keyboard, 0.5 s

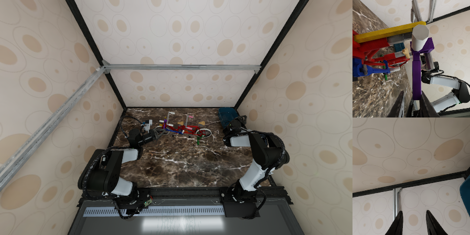R 483 576 488, 79 -8 61, -9 97 25, 33. L -77 601 389, 87 4 50, 19 -95 -26, 21. Camera 793, 1 76 65, 100 -1 0

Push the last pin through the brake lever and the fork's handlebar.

L> x1
